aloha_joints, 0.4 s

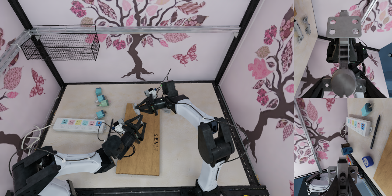R joints 20 105 80 -18 -66 53, 361 -10 221, -3 96 -28, -7 -28 -96, 16. L joints -59 87 34 58 -24 -103, 278 -30 233, 82 -57 7, 9 25 97, 62. Camera -118 -52 883, 63 0 -77, -2 -100 -1
[-1.034, 1.522, 0.594, 1.009, -0.421, -1.803, 0.66, 0.341, 1.835, 1.391, -0.313, -1.151, 0.933, 0.17]

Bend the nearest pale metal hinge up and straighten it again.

[-0.938, 1.512, 0.522, 1.110, -0.086, -1.764, 0.22, 0.336, 2.048, 1.729, -0.937, -1.322, 0.441, 0.00]
